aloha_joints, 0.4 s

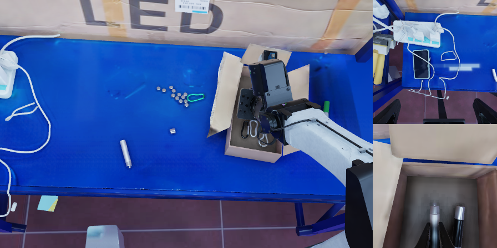R joints 15 96 51 -14 12 19, 386 -240 47, 55 -7 -83, -13 -99 0, 12. L joints 12 77 97 -84 5 11, 274 353 296, 44 0 -90, 0 -100 0, 95. Camera 0 -1 853, 37 -9 -92, -3 -100 8
[0.218, 1.349, 1.691, -1.467, 0.095, 0.186, 1.00, 0.269, 1.672, 0.896, -0.238, 0.217, 0.331, 0.13]

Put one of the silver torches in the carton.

[0.218, 1.349, 1.691, -1.467, 0.095, 0.186, 1.00, 0.263, 1.692, 0.854, -0.172, 0.262, 0.360, 0.00]
